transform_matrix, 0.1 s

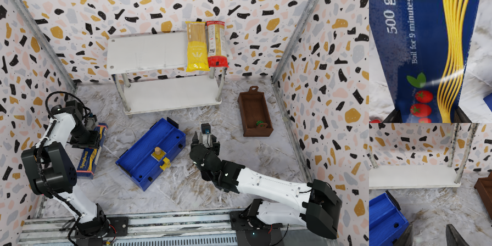R 282 -99 221, 96 4 -28, 4 -100 -1, 40. L 320 373 78, -1 -1 -100, -9 -100 1, 56. Camera -121 -12 949, 53 -3 -85, -5 -100 0
right matrix: 0.280 0.040 0.959 0.282 0.006 -0.999 0.040 -0.099 0.960 -0.005 -0.280 0.221; gripper: 0.040
left matrix: 0.995 -0.094 -0.010 0.320 -0.095 -0.995 -0.010 0.373 -0.009 0.011 -1.000 0.078; gripper: 0.056

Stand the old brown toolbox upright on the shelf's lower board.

right matrix: 0.287 -0.212 0.934 0.296 -0.081 -0.977 -0.197 -0.152 0.955 -0.019 -0.297 0.224
left matrix: 0.963 -0.267 0.020 0.325 -0.267 -0.964 -0.023 0.341 0.026 0.016 -1.000 0.122; gripper: 0.015
